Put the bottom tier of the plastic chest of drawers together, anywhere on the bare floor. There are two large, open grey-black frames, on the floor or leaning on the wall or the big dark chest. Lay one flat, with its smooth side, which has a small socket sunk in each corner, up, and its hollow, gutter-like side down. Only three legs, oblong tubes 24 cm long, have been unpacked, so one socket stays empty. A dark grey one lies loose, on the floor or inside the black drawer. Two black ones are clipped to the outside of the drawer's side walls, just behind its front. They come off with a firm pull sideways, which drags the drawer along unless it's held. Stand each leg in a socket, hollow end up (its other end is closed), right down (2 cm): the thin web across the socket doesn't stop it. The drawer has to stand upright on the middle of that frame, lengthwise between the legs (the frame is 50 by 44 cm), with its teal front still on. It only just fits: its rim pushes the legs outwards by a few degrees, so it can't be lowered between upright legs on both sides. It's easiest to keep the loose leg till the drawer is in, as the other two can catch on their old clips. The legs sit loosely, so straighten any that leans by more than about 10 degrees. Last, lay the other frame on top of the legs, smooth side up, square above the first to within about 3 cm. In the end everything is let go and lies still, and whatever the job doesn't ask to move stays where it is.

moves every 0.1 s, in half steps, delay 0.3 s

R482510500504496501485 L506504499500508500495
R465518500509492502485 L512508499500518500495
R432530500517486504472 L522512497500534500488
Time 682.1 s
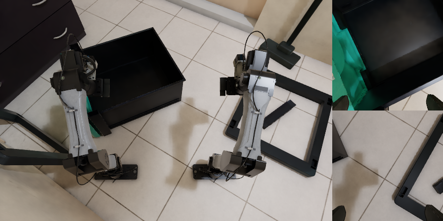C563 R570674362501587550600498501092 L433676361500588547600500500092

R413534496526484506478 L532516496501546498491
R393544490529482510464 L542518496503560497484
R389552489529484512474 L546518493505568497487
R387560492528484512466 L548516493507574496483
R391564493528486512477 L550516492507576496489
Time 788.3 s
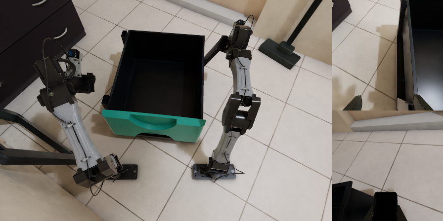C563 R572682436493551586593534488022 L426660365506565576600499493061

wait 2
R484504502 L488496493495494505500
R467506502 L475494483493490512500
R469520501 L454484472489482523500
R479534499 L440470463491476533500
R484546494495500503490 L433464458489474542500
R486552491491498504490 L428466455486474544500
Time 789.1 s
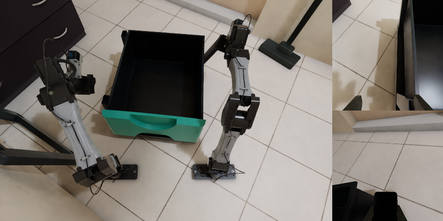C563 R569681438494548587594533489022 L423662362500570571600501499061

R486548477491498504490 L426468456484472545500
R486540466493498506490 L423470454482470545500
R485534456491496504490 L425470452482470545500
R488524449489496505490 L426468450480470546500
R489522463485494506490 L428466447480470546500
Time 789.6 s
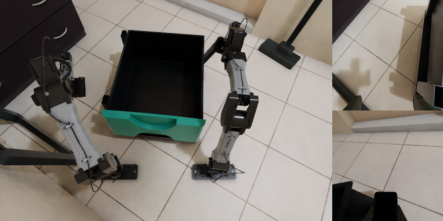C563 R569687437495548587594533488022 L412659354473575561596523513061

R491522478483492506490 L428466447481468548500
R493520489481492507490 L428466447480468546500
R496520499481490507490 L430464447480470546500
R498516509487492505490 L432464446480470546500
R495516505488492503490 L432464446478468546500
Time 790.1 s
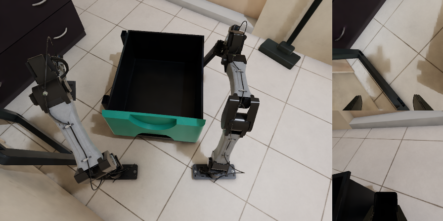C563 R568688434494554584594532486022 L400657346447573544585547524061

R495516503488492503490 L433468442478468544500
R495516505488492501490 L432468440478466544500
R493514506488492501490 L434466438476468545500
R493514506487492499490 L437466433475468543500
R483512506489494490490 L436466431475468543500
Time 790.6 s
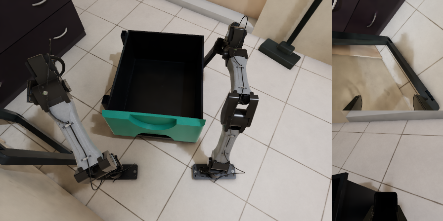C563 R568688436492558581594532486022 L389654340426562526568567530061

R473508508491494480490 L438466430473466541500
R461510509491496471490 L440468428470466540500
R455512511490496467490 L438470428470468538500
R461520509491498471490 L437472425469468536500
R470522505494500475490 L437474425467470533500
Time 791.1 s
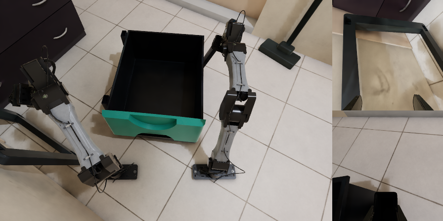C563 R563687439495562578597523488022 L374650331409540502539586533061

R485520499494502483490 L462482443470478520500
R496518499495502489490 L466488453474484512500
R500518500496502493490 L464486461482486512500
R500520500497502495490 L461488464484488512500
R500518500 L474496477487492505500
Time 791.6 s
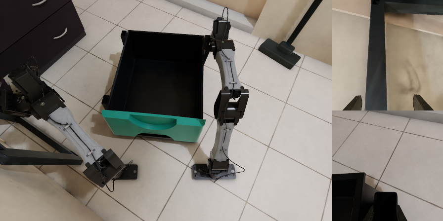C563 R558689441501564577599512488022 L361647321404522484517595527061

R501518498 L476502487488498501500
R501518498 L475502491492500500500
R503518497 L476502493
R503516497 L477502497
R503516497 L484500500
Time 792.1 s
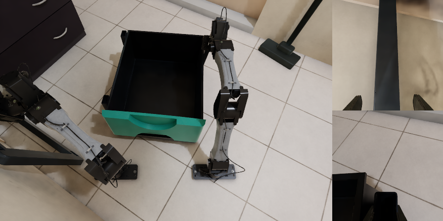C563 R557689441502564577599511488022 L356646316404518478512597523061

R502510500 L484498500
R502504501 L483498498
R504498501496500501490 L481498496
R505494503 L485496497
R504494501 L492496500
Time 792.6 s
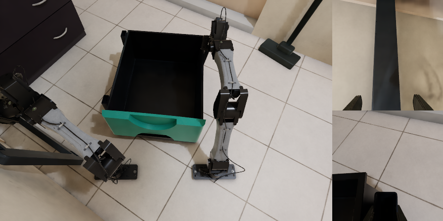C563 R557690441502564577599511488022 L352647316404518478513597521061

R504496499 L496494501
R504496499 L498492499
R504496499 L498492499
R504496499 L498492499
R504496499 L498494499
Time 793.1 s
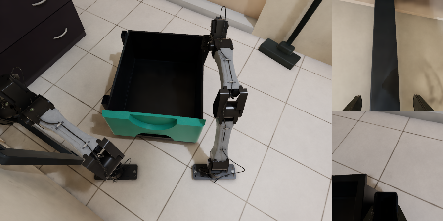C563 R557690442502565576599511488022 L351648316404518478514597521061

R506496499 L498496500
R506496499
R504496499
R500496500 L500496500
L500496500
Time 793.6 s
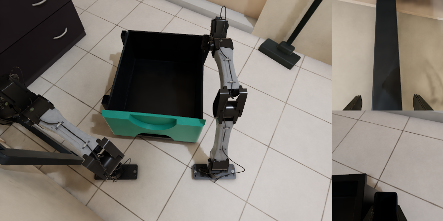C563 R557689442502565576599511488022 L350648316404518478513597521061

L502496500
L502496500
L500496500
L500496500
hold
hold
L500496500
L500496500
hold
L502496500
L502496500
L502496500
L502496500
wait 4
R502494500502500500490 L488500493
R504490499 L476502487502498500500
R504488499504500499514 L465504484
R504486499 L462510488
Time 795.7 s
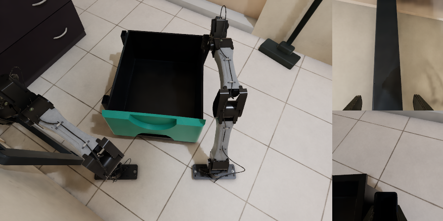C563 R557689442502565576599511488022 L350647315404517478513597521061

R502484500505506505500 L459514491
R504480501507512511492 L459512493
R504478501507524523500 L458512496
R504478501508532535500 L458512498
R501480504509542547508 L471510499
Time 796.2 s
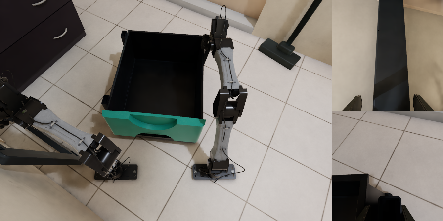C563 R556689442501565576598513488031 L343648312404517476512597523061

R499482504509550555508 L484508502
R492488502507550556511 L494502501
R488492503505548554507 L496500501
R474496504505538540505 L496502499500502500460
R460498505505528528500 L496502499500500500460
